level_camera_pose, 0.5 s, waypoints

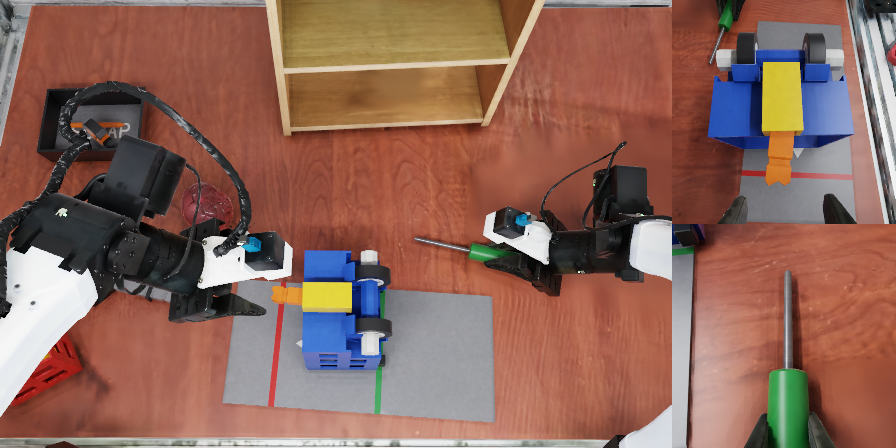R 229 840 291, -72 67 19, 25 -1 97, 22. L -87 679 195, 67 74 -3, -2 -2 -100, 45. Camera 855, 0 93 37, 100 0 0
R557710323428567519525499597022 L478670299567574497498498400045

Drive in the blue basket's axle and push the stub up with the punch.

R557711323429568519525499597046 L481673299567574498498499400044
